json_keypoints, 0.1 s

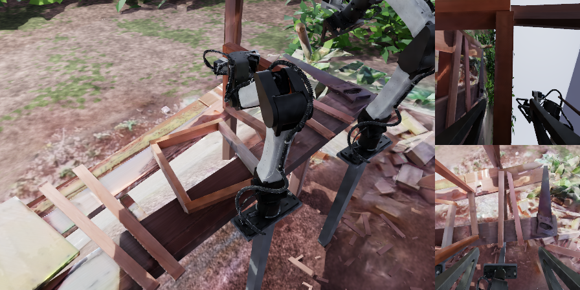R 273 -273 312, 46 1 -89, 2 -100 0, 94. L 367 -2 255, 54 -84 -4, 3 -3 100, 70. Camera -363 667 814, 59 -42 -69, -58 -82 0
{"right": {"points": [217.7, -273.5, 418.5, 272.1, -215.7, 312.0, 274.6, -329.7, 312.5]}, "left": {"points": [302.7, 99.5, 260.3, 368.3, -3.1, 300.0, 366.0, -0.1, 210.5]}}

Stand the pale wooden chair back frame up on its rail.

{"right": {"points": [217.6, -273.5, 418.7, 272.0, -215.7, 312.2, 274.5, -329.7, 312.6]}, "left": {"points": [289.1, 140.2, 253.9, 351.8, 34.8, 291.0, 348.9, 39.8, 201.4]}}
